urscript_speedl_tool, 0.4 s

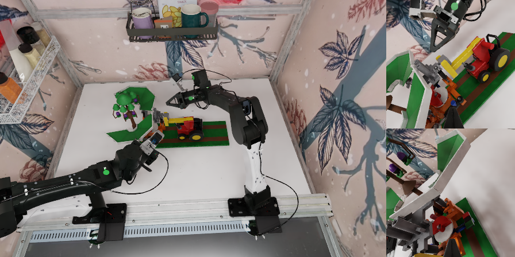R -108 723 620, -94 35 -2, 20 58 79, 0. L -150 696 416, 35 31 88, 74 48 -46, 0. Camera 893, 0 83 55, 100 0 0

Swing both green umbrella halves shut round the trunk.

speedl(in_tool([-0.001, 0.002, 0.010, -0.01, 0.00, 0.01]), a=5) # right
rq_move(254) # right
speedl(in_tool([0.001, 0.002, 0.010, -0.01, 0.00, 0.02]), a=5) # left
rq_move(255) # left
